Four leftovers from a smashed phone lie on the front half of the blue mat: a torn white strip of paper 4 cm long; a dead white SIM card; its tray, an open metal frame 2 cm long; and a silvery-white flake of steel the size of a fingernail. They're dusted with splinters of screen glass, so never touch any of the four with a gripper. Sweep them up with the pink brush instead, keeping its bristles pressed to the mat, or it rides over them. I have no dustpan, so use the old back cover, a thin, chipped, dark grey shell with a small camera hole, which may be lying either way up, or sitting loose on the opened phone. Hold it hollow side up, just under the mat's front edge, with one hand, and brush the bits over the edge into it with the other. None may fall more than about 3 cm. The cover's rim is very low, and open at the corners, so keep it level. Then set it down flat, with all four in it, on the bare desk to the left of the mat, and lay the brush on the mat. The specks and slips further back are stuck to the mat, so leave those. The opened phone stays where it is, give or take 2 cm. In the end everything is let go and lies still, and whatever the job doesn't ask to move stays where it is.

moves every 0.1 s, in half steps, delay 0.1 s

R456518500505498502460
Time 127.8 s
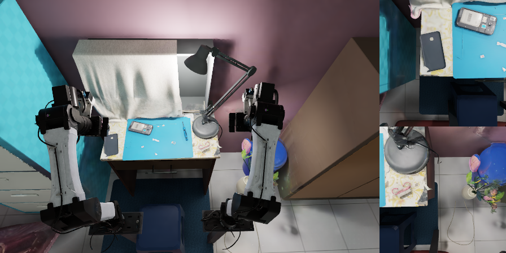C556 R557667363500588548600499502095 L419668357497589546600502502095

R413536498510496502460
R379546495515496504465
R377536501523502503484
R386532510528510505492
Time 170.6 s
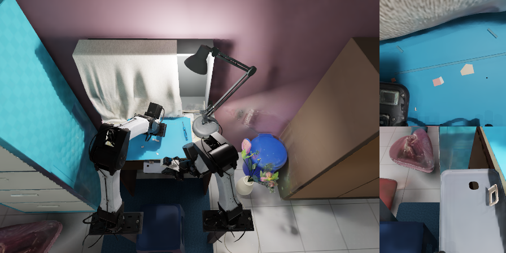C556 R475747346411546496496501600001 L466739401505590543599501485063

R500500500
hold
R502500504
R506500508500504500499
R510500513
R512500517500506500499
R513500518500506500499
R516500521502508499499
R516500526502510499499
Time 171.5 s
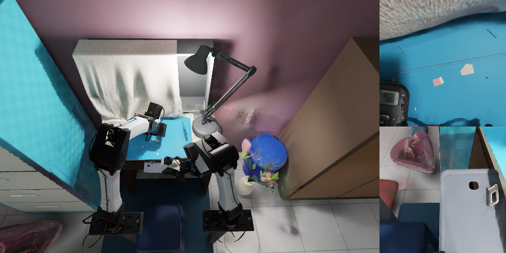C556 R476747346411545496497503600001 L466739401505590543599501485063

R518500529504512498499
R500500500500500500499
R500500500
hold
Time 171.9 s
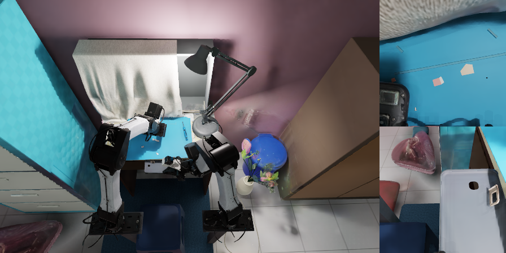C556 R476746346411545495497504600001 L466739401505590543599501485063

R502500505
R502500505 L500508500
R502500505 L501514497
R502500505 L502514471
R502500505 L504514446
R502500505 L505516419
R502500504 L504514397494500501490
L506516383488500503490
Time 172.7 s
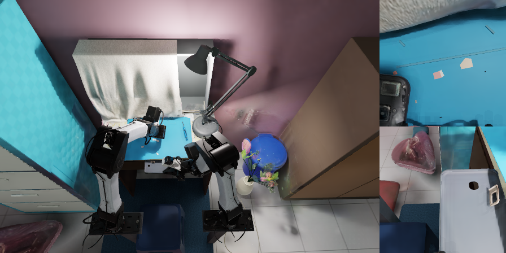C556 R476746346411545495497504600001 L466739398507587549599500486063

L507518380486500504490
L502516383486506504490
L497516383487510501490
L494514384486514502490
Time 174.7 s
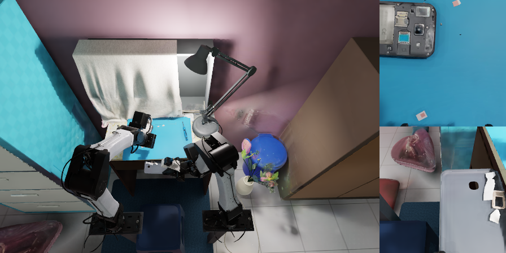C556 R476747344411546495496503600001 L455729381507590542598502479063

R472488453508490503499 L471502566510508498490
R450486463506492504499 L479526556509506496490
R435484477505496506499 L490546540507506497490
R421482494503500507499 L505534520507506497490
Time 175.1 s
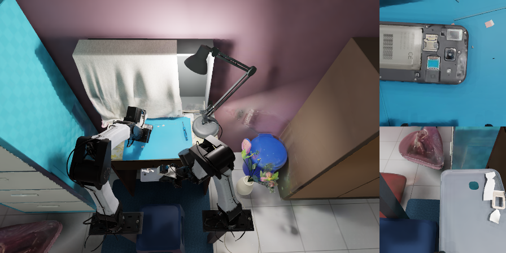C556 R471748336413548491490502600001 L449733390507590543598502479063

R417484507503504507499 L509516511507506497490
R438492508500506504499 L509498505507504497490
R451496509497506503499 L509494505507504497490
R458498508496506502499 L509496500505502498490
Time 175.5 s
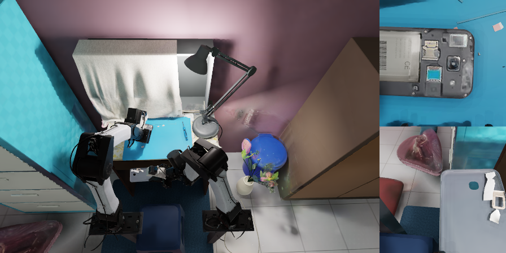C556 R460746336412547492490499599001 L449737392508590544597502478063

R456498509 L508498499
R465498505 L507498497
R475502507 L505498496
R482504508 L505498496
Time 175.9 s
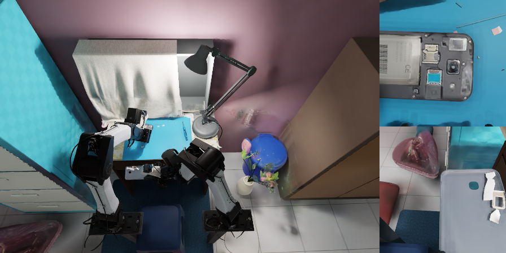C556 R455746338412546494492498600001 L449737392508589545597503477063

R482506508 L506498495
R484506507 L506498495
R485508507 L506498495
R485506507 L506498495
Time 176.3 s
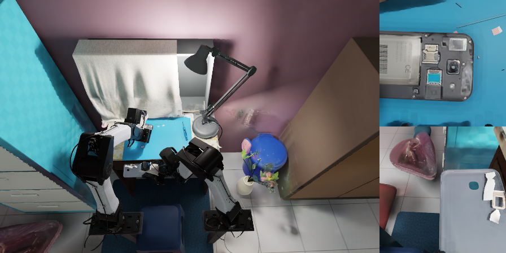C556 R452746340411546495493498600001 L449737392508589545597503477063

R489506505 L506498495
R494506501 L505496496
R497508497 L504492500
R498508495 L503490503
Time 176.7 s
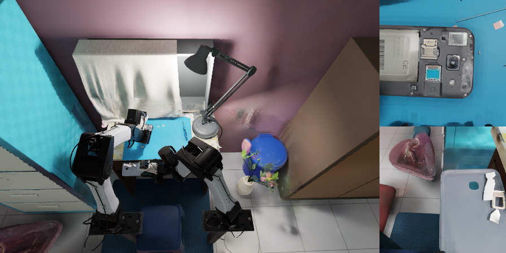C556 R451745342412546495493498600001 L449738391508589544597502477063

R498508495 L503490503
R498506496 L503490503
R497506497 L503490503
R497504497 L503490501
R497504497 L503490501
R497504497 L503490501
R497504497 L503490501
R497504497 L503490501
R497504497 L503490501
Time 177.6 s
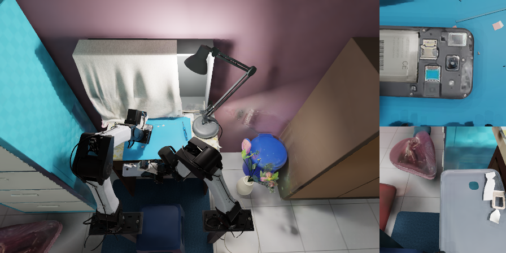C556 R451746342412547494493499600001 L449738391508589544597502477063

R498500496 L503488503
R497496497 L502490504
R497494497 L502492504
R497494497 L502492504
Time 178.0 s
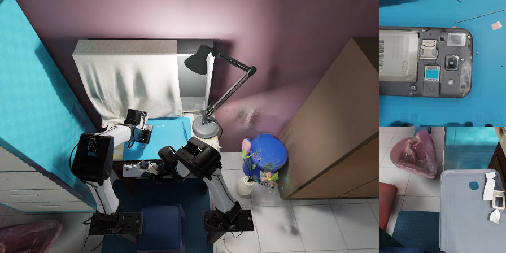C556 R451747342412547494493500600001 L449738391509589545597502477063

R498494496 L502492504
R498494496 L502492504
R496494495 L502492504
R496494495 L502492504
R497494497 L502492504
R498494496 L501494502
R498494496 L501496502
R498496496
R498496496
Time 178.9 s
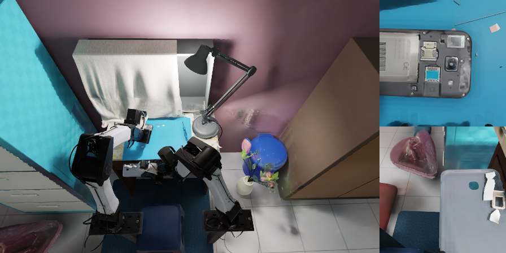C556 R451747342412547494493500600001 L449737392509589545597502477063

R498496496
R496494502 L500504500498500501490
R497494508500500504499 L499508498
R497496512500502504499 L499512498496500500490
R499498513499504503499 L497516497
R502496519 L496522495494500501490
R502494519502506504499 L496524495494500501490
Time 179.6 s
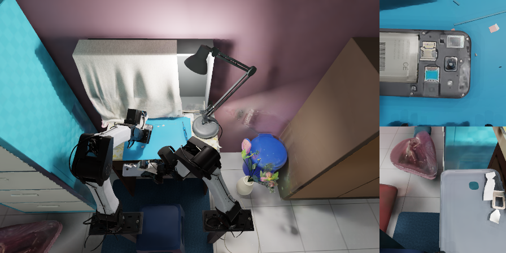C556 R450747342412547494494501600001 L449737391509589545597502477063

R505494520501506502499 L495528494492500501490
R508498518 L495532494490500502490
R508498518501506502499 L494534492490500502490
R509498520 L494534492490500502490
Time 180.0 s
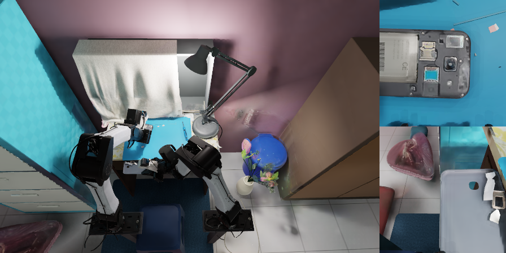C556 R451747345411546496496500600001 L449737391509589545597502477063

R508498518503506501499 L495530494490500502490
R510498522503506501499 L495528494492500501490
R512500527503508501499 L495528494492500501490
R514500531504510498499 L495526494492500501490
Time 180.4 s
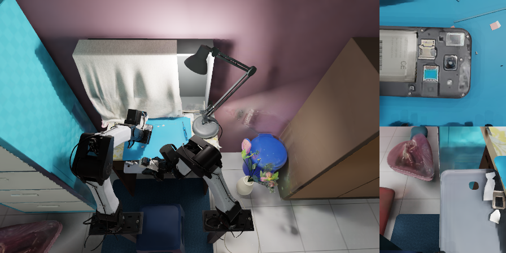C556 R452746345411545496496501600001 L449738391509589545597502477063

R500500500500500500499 L500500500500500500490
R500500500
hold
R502500505
L497508499
L497512497496500502490
L498516495
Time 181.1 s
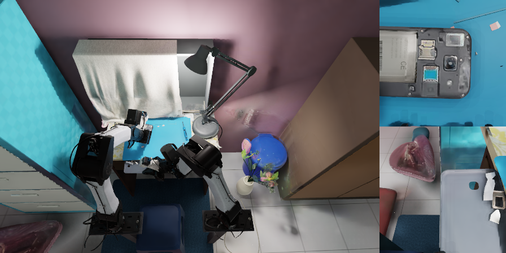C556 R452746345411545495495502600001 L449738391509589545597502477063

L497522493492500501490
L496528491492500501490
L495530489490500502490
L497534488489500500490
L496540486487500501490
L495542485487500501490
L495544485486500502490
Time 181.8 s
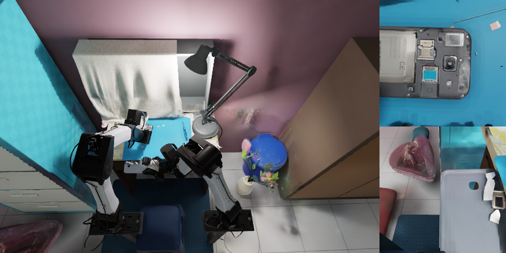C556 R452746345411545495495502600001 L449738391509589544597501477063

L493544485486500502490
L493544485486500502490
L500500500500500500490
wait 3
L496510500
L493518499496500502490
L488518475
L482518451
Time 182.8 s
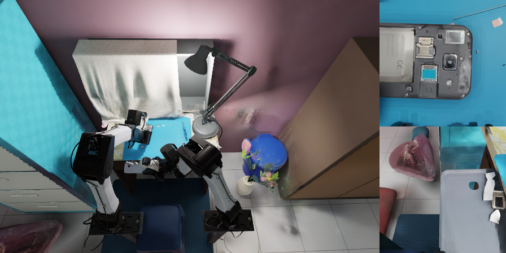C556 R452746345411545495495503600001 L449739391510589544597501477063

L479518428
L476520414493500503490
L477520416491500504490
L479518424491500504490
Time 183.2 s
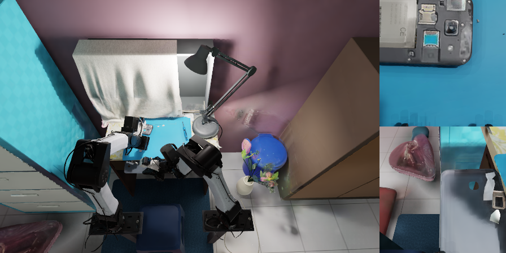C556 R452747345411545495495502600001 L447739383510588546597501477063

L479518428490500502490
L479516428490502502490
L479514428490502502490
L480512428490502502490
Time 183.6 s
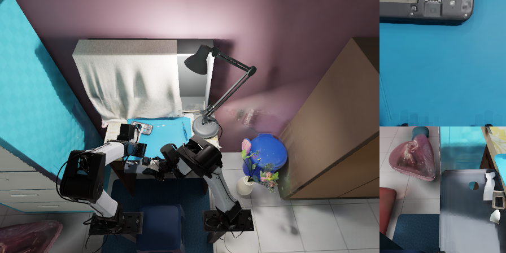C556 R452747345411545495495502600001 L445739373509588546597501478063

L483508429490502502490
L484506430490502502490
L479476454492502501490
L475452474492502501490
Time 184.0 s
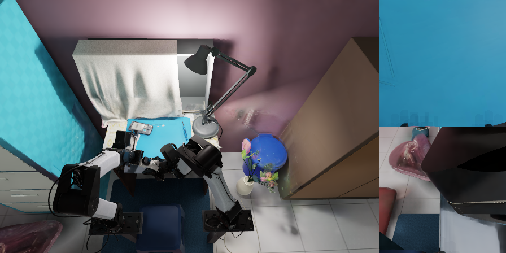C556 R452747345411545495495502600001 L442738364509589546597502478063

L481460487492502501490
L492462517492502501490
L499472538490502502490
L500484533489502500490
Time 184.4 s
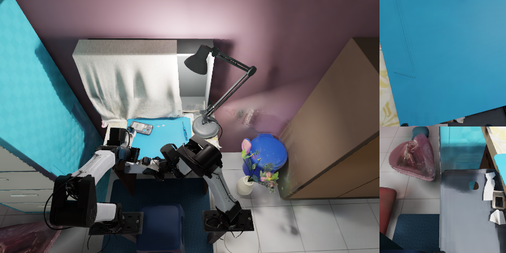C556 R452747345411545495496502600001 L440729365509588547598502478063

L518496540491496500490
L533508540490488498490
L532512536491488500490
R495500485500498500499 L541512541496480500490
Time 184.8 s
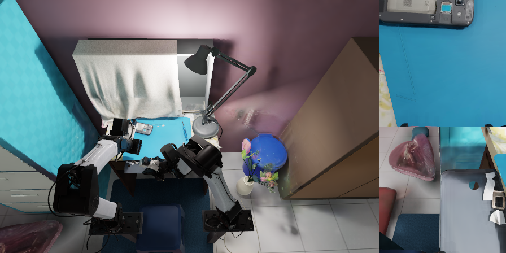C556 R452747345411545495496502600001 L443727373509589545598500479063

R490500467503496501499 L543514546499472498490
R490500463 L541512547502472499490
R486500456502494499499 L538512551502472499490
R486502454500492500499 L532512547502472499490
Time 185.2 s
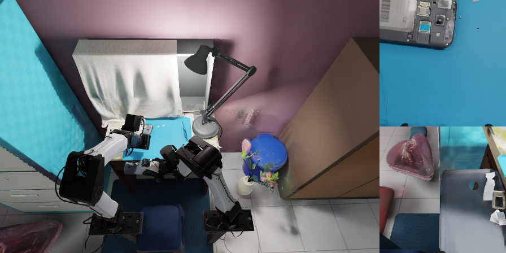C556 R452746344411546497496500600001 L452728378508589545599498487063

R487502453497492499499 L530512546503474501490
R489504457497494499499 L526514539501476502490
R494506468496496500499 L512512525501482502490
R496504476494496501499 L503520516497486503490
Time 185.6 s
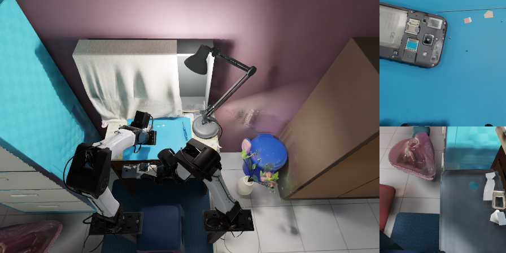C556 R450746339411546496494497600001 L457729384505588547600496496063

R498504481494496501499 L496526511496488506490
R498506481493496499499 L497532508493492508490
R498506481493496499499 L499532507493494508490
R498506481493496499499 L501528506494494507490
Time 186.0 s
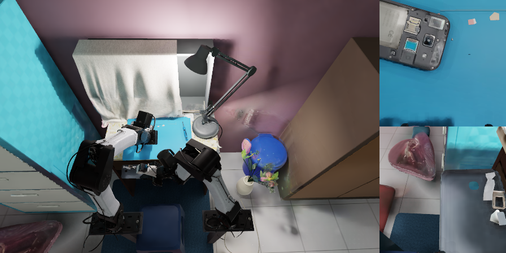C556 R450746339411546496494497600001 L458732385503589545600496500063

R498506481493496499499 L501528506494496507490
R498506481493496499499 L501528506494496507490
R498506481493496499499 L499522507496496506490
R498506481493496499499 L499516507496496506490
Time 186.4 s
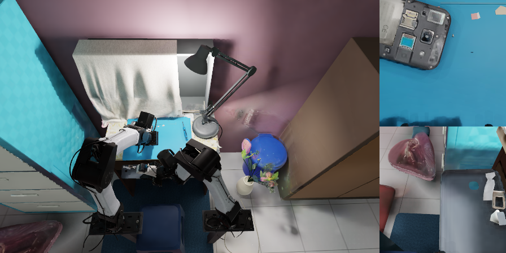C556 R450746339411546496494497600001 L458734385502590543600497501063

R499506483493496499499 L499510507499498507490
R501506488 L499512507499498507490
R502506490 L498514505499498507490
R502506490 L497514503498498505490
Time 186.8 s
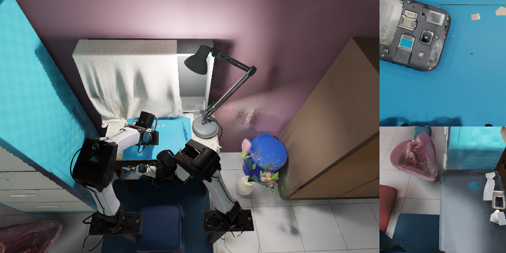C556 R449746338411546495493498600001 L458734385502590543600497502063

R502506490 L495514504496498506490
R502506490 L497514503496498506490
R502506490 L497514503496498506490
R503506492 L496514502496498506490
R503506492 L496514502496498506490
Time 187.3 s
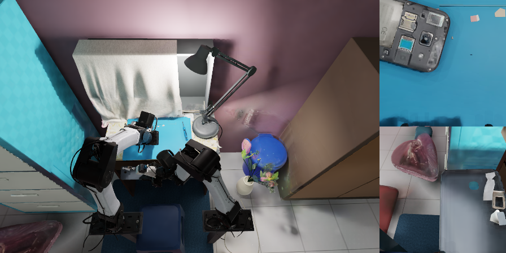C556 R449746338411546494493499600001 L458734385502590543600497502063

R504506494 L496514502496498506490
R504506494 L496514502496498506490
R504506494 L496514502496498506490
R502506495 L496514502496498506490
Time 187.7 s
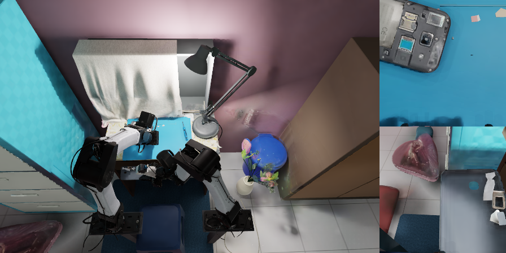C556 R449746337411546494492499600001 L458735385502590543600497502063

R502506495 L497508499
R502506495 L497504499
R503506497
R502506495
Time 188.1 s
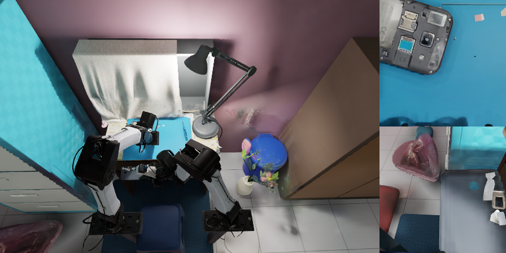C556 R449746337411546494492499600001 L458736386500591542600499502063

R502506495 L498502496
R502506495
R503506497
R503506497
R503506497
R503506497
R503506497
R503506497
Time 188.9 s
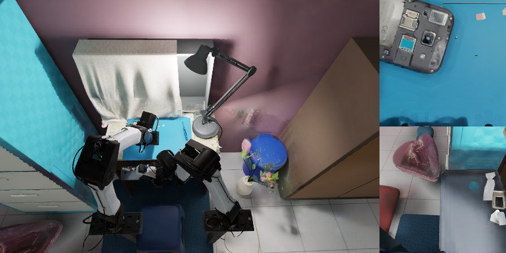C556 R449746337411545493492499600001 L458736385499591542600500503063

R503506497
R501506497
R502504499
R502504499
R502504499
L499512498498500501490
L498522495495500502490
R497478497 L497530493492500501490
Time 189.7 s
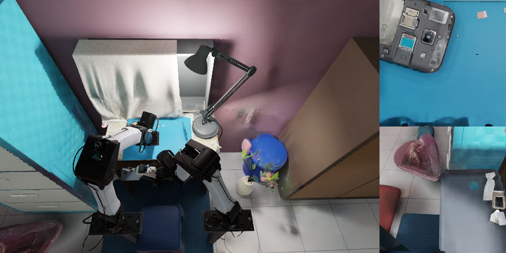C556 R450746337411546493492500600001 L458737385499591541600500503063

R494454496 L497532493490500502490
R489428494 L498520495
R484410499 L498514496
R478422505503510501499 L498514496
